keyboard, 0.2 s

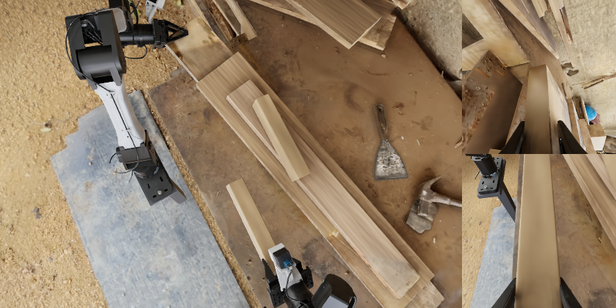R 99 859 -38, -38 65 66, 90 8 43, 40. L -141 910 595, 95 27 18, 31 -89 -33, 34. Camera 1004, 0 97 25, 100 0 0

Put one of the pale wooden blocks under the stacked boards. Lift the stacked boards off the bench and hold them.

R> a27 f5 w13 e3 x40 L> d8 r8 s18 j1 x34
